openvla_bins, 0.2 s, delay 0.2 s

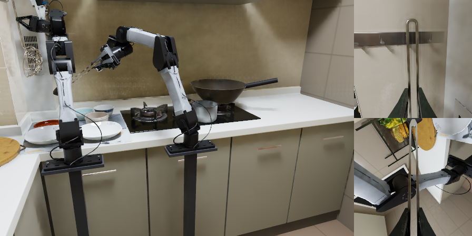R -349 -227 1109, -65 52 -55, 54 83 15, 17. L -712 -444 1181, -96 -22 -20, -13 -29 95, 17. Camera 467, 0 -95 -32

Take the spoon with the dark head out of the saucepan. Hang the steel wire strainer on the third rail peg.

128 128 128 128 128 128 0 124 129 127 129 127 128 6
